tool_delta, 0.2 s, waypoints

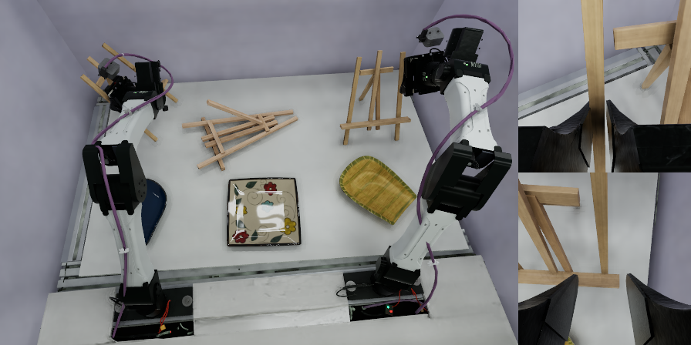R 432 671 635, -6 67 74, 99 -8 15, 50. L -453 730 620, -93 25 27, 30 8 95, 12. Camera 884, -1 88 47, 100 1 0

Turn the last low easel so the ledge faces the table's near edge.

R499500502500499500501 L536504504468488499488
